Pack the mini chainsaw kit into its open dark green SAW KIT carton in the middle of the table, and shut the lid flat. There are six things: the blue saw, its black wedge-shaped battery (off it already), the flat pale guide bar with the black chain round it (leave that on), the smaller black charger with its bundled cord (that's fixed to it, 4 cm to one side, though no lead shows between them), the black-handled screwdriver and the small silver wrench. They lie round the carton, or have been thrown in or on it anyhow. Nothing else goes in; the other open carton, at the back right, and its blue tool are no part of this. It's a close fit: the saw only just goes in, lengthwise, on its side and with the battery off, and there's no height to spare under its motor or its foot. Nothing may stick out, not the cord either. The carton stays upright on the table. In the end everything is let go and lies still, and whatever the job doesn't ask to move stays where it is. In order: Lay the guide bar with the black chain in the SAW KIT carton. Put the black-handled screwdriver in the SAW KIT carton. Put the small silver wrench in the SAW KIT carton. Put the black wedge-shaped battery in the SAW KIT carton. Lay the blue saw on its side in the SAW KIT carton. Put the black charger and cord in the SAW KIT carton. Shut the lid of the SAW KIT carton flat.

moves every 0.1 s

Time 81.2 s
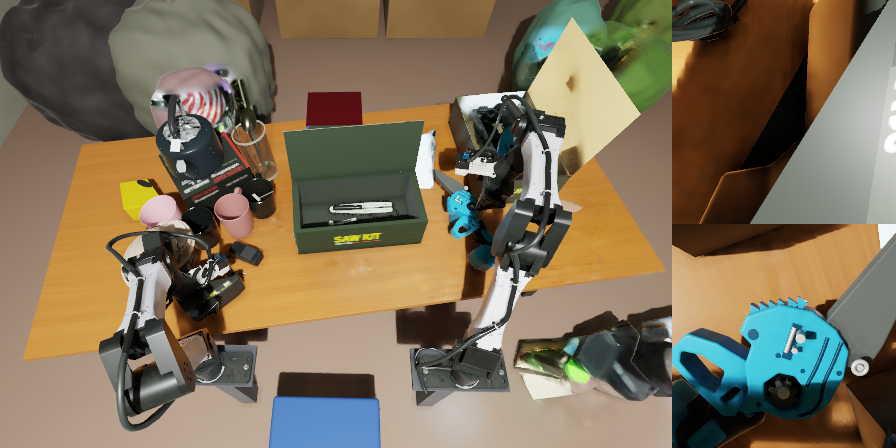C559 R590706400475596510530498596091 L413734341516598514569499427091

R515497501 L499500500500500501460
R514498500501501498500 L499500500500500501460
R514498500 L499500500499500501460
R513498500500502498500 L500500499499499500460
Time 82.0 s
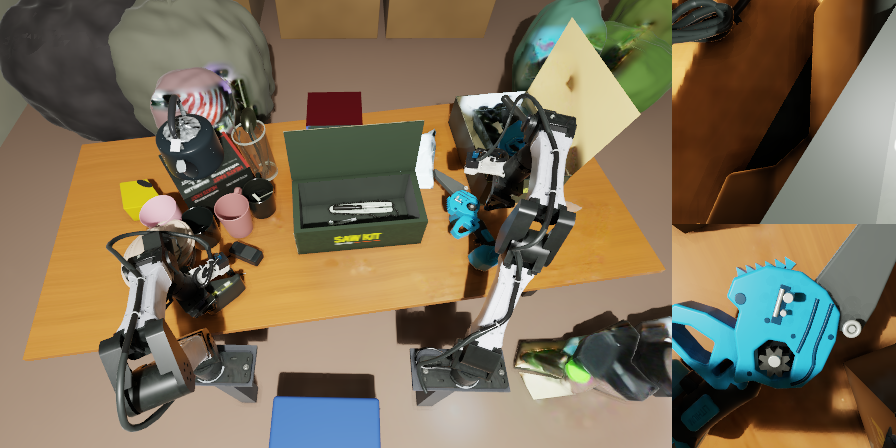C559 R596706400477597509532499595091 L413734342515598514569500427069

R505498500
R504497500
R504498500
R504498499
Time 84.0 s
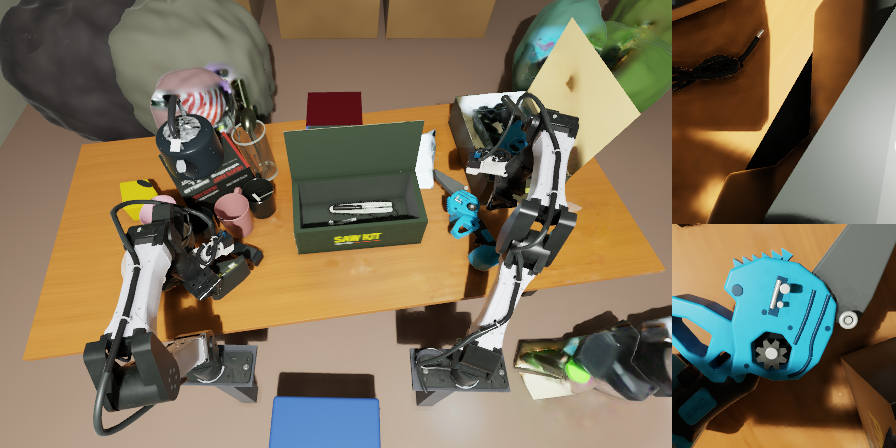C559 R597706400477597510532498595091 L421715345515598510573496432069

L526469517503491493490
L527468516503490492490
L530466516503491492490
L535461519504490491490
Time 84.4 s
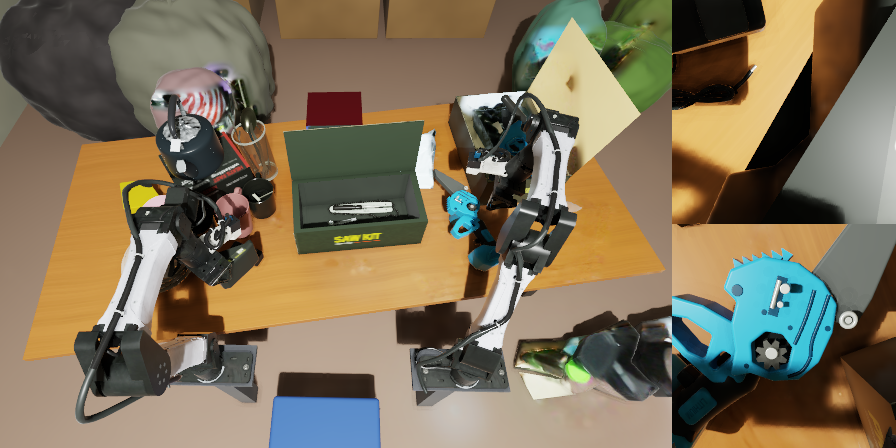C559 R597706400477597510532498595091 L428707349517598510578493438069

L529467516504492491490
L529467514503491491490
L531465513502491491490
L536461516503491490490
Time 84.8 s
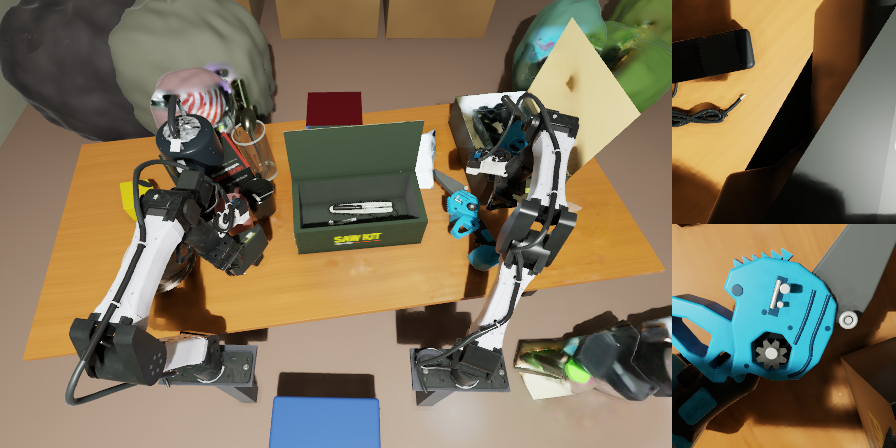C559 R597706400478597510532498595091 L436699353519597512583490445069

L529467514504493491490
L532473513503492490490
L537475514503492490490
L544474517503491490490
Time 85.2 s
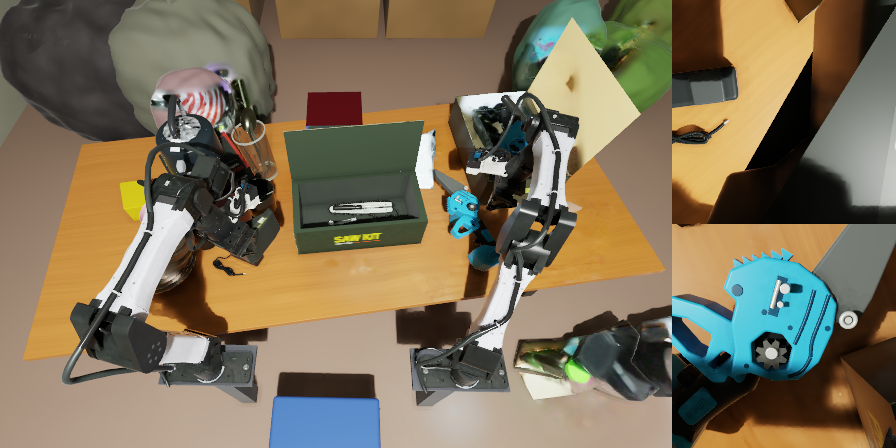C559 R597706400478597510532498595091 L445693358523597513586487451069

L533477514503493491490
L533482515504492491490
L537485517504492491490
L545485521504493490490
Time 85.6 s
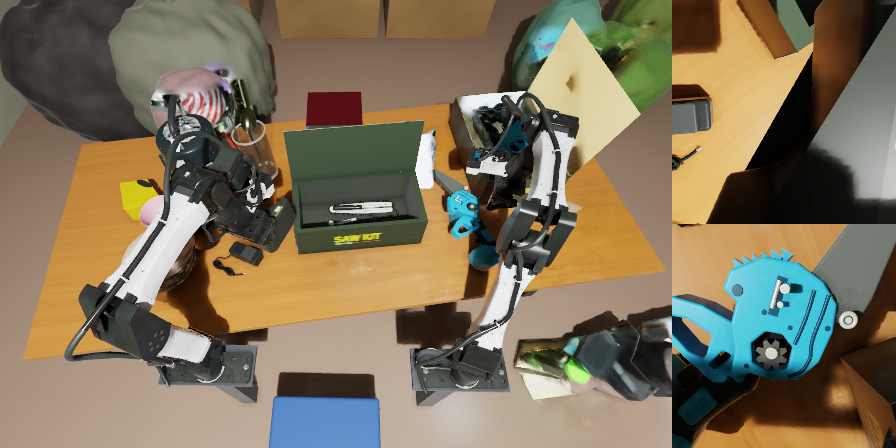C559 R597706400478597510532498595091 L455692362526595515589482458069

L534486516504493492490
L534486516504493492490
L537484517505492492490
L544483523506492491490
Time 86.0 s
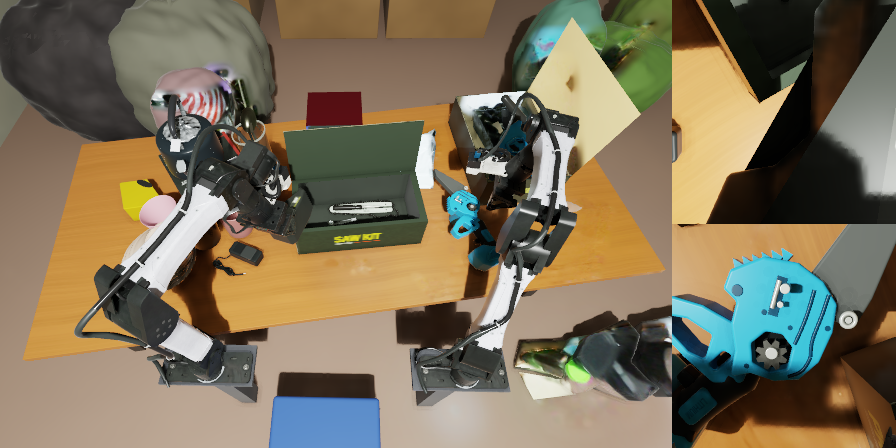C559 R597706400478597510532498595091 L466692367529594518591479464069

L534485517505493492490
L533485517504493493490
L536483519505493492490
L544482523506493491490
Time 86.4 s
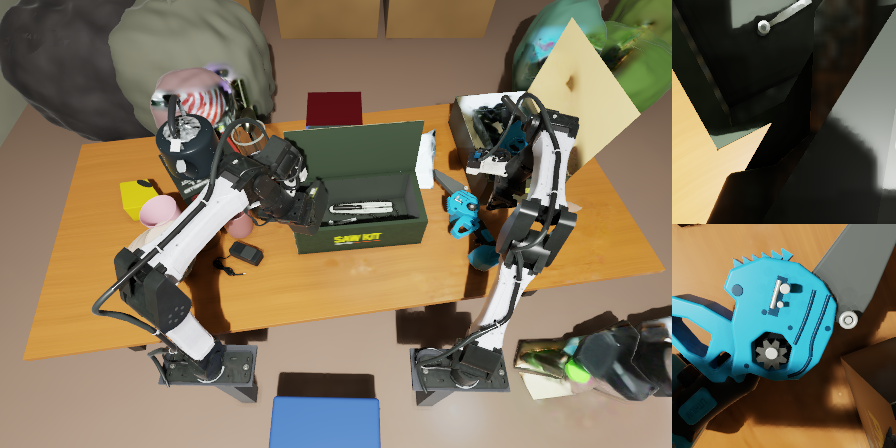C559 R597706400478597510532498595091 L477692372531593520592475471069

L534483517506494493490
L534483516506493493490
L537481519507493492490
L543480524507492491490
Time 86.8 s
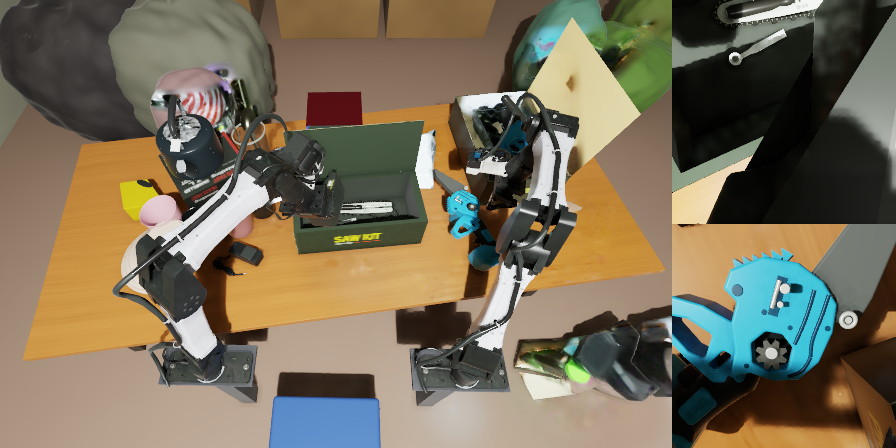C559 R597706400478597510532498595091 L488693377533591524593472477069

L534482518506494493490
L534482518506494493490
L536479520507493492490
L543478523508493491490
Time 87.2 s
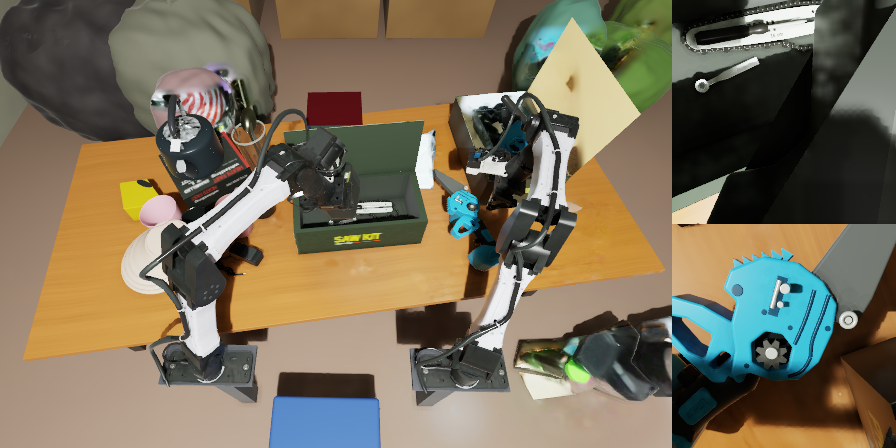C559 R597706400478597510532498595091 L499693382535590527593469483069

L534480517507494492490
L534481517507494493490
L536479520508493493490
L542479523508493492490
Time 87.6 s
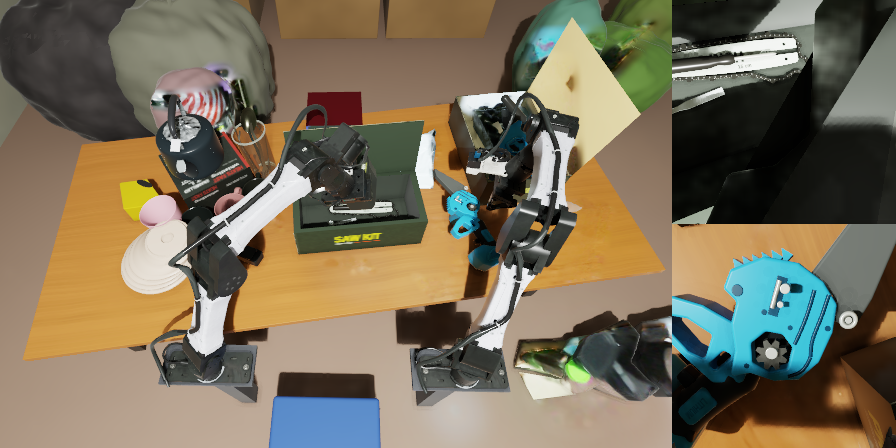C559 R597706400478597510532498595091 L510693388537587532593465488069

L530482515506495494490
L526491513505495495490
L525496514506495495490
L522506513506496495490
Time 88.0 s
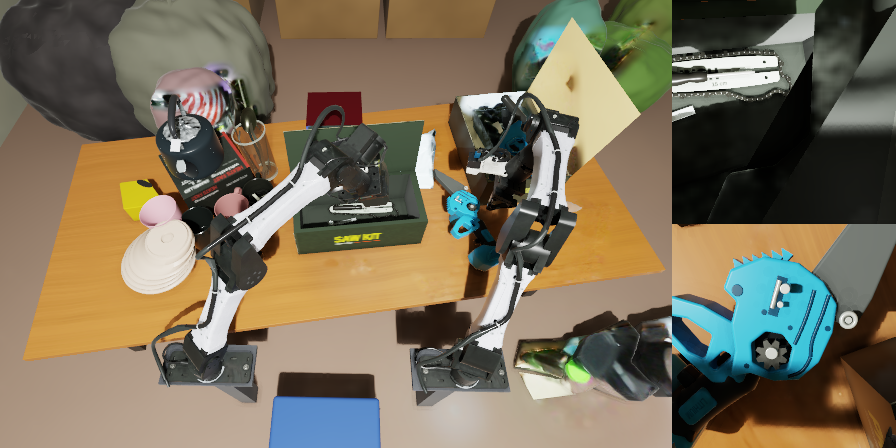C559 R597706400478597510532498595091 L519697392537586535593463493069

L517517509505498496490
L508525504502499498490
L503530501500500500490
L506525502498500499490
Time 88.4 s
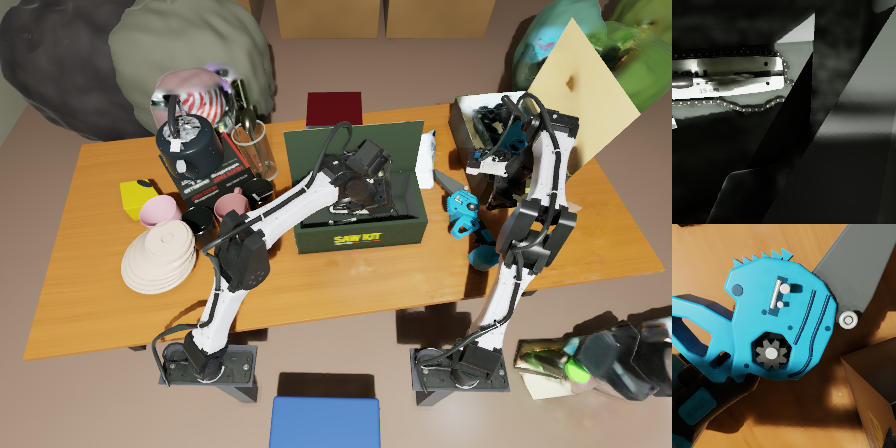C559 R597706400478597510532498595091 L522710394536587534593463496069

L509524505495500498490
L514526507492500498490
L518527509490501497490
L522517510492500496490
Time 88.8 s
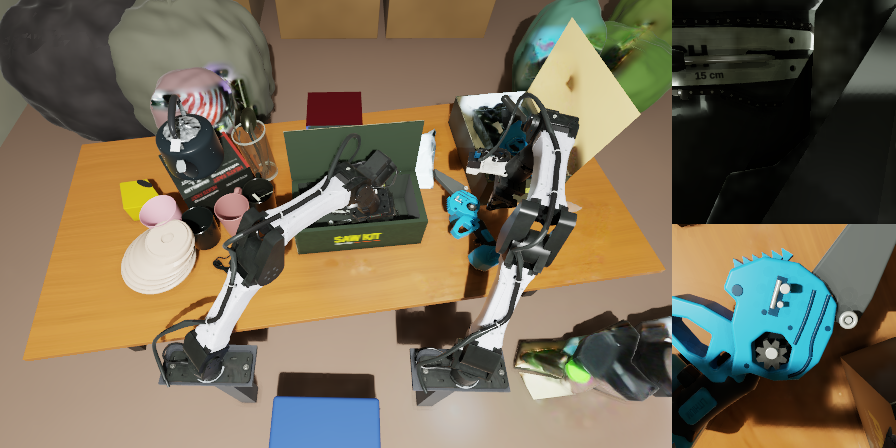C559 R597706400478597510532498595091 L524725394531592524595468501069

L524508512495499494490
L525507507497499494490
L523504507500499494490
R499505500 L517497506502500494490
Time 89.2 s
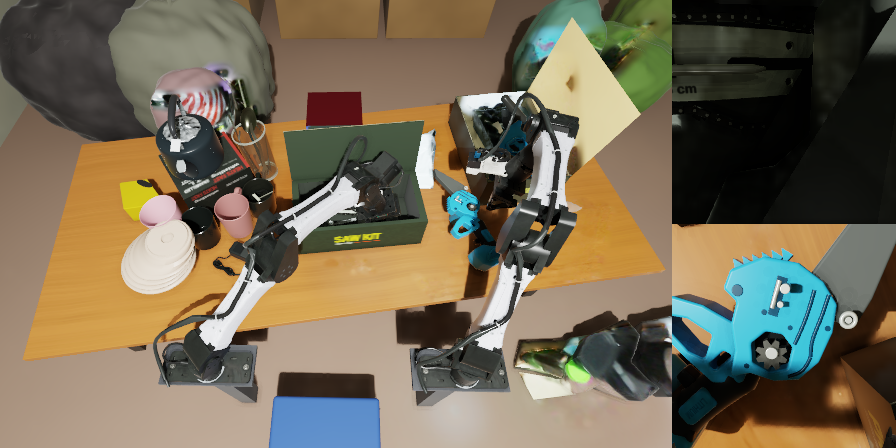C559 R597706400478597510532498595091 L528731396531593520594467506069

R497511500499501500500 L513502506502501495490
R493523499497501501500 L511504504502502496490
R491532498496501501500 L510506504502502497490
R490528497495501502500 L508507503502502498490
